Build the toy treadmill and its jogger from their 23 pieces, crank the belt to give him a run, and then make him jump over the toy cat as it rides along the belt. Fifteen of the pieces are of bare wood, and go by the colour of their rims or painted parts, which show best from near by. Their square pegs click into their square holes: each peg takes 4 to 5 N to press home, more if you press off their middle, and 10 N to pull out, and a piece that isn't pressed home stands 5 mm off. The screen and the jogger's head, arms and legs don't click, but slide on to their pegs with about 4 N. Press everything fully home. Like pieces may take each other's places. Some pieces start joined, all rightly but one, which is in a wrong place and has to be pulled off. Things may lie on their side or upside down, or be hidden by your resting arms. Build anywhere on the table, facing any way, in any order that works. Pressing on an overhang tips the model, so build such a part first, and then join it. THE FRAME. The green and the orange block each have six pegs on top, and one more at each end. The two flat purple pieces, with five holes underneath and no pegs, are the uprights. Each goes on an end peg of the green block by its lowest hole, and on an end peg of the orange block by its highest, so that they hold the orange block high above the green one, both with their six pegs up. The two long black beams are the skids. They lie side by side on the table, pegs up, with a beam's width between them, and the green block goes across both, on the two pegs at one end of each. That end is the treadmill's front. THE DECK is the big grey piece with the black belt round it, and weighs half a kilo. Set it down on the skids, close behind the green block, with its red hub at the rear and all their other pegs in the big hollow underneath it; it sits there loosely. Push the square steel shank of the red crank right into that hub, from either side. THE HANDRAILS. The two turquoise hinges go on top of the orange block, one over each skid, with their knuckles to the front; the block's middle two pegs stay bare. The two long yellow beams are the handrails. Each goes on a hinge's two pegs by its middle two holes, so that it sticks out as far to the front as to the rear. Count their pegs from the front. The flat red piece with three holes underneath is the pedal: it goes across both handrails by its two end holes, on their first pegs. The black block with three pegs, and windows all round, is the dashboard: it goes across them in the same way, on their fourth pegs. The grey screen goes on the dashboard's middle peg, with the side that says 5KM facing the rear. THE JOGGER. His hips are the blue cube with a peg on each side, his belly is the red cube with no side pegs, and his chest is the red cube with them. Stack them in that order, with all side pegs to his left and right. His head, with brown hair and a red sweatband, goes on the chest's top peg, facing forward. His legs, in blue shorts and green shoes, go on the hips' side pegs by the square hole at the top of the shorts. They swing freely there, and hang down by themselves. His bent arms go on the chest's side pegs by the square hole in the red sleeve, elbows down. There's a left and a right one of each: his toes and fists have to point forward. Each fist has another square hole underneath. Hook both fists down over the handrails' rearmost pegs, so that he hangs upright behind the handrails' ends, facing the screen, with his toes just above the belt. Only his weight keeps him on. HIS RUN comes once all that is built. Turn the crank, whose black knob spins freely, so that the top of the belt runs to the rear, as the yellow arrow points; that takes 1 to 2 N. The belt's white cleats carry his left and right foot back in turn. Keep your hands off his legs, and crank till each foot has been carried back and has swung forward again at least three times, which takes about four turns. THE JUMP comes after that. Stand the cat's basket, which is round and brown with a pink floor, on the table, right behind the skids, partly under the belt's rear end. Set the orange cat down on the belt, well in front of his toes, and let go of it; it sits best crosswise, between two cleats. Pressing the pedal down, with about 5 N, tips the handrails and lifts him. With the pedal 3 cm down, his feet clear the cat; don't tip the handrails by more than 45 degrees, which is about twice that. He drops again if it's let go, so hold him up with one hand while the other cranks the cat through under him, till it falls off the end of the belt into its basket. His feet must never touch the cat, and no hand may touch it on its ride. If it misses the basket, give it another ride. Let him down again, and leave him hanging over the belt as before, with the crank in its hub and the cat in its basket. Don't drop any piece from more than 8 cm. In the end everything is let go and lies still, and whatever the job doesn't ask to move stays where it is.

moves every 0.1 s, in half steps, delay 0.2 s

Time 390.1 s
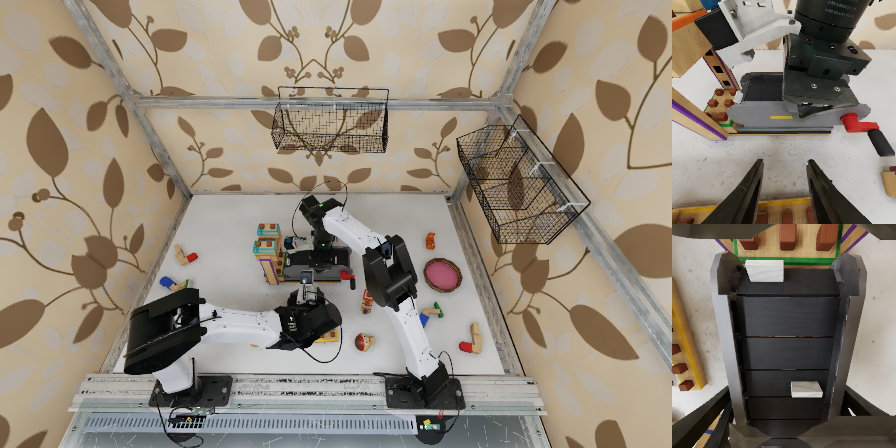C551 R482700367484599500500500600093 L476694340501549587600500498047

R504474498 L498480499
R508450499 L498458499
R517430500500502500500 L496464482484504498500
R522418503502506501500 L492474467471506496500
R566416500503530500500 L478494438449506493500
R605408501506554502500 L464514416432504496500
